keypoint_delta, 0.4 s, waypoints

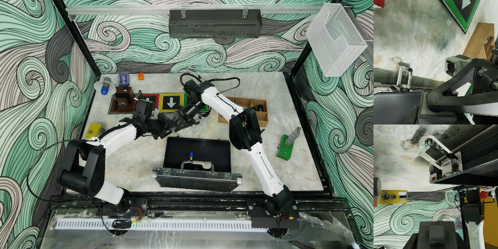R -67 791 467, -71 54 -45, 51 -6 -86, 32. L -76 786 462, 65 69 33, 57 -73 38, 33. Camera 888, -1 85 52, 100 2 0

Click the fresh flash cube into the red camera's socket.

R501500500490501517510499483 L500499500491512492511487506
